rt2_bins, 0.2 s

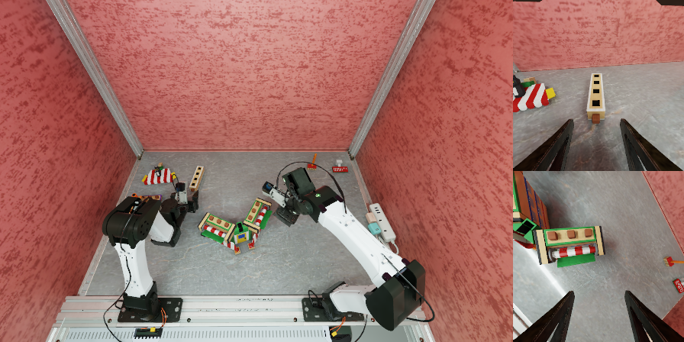R 284 -142 194, 43 26 -87, 81 -54 24, 69. L 443 244 54, 97 -14 -22, -14 -99 -1, 64. Camera -122 -36 893, 63 -1 -77, -1 -100 1

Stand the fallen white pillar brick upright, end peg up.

0 128 128 128 128 128 128 64 128 128 128 127 128 128 78
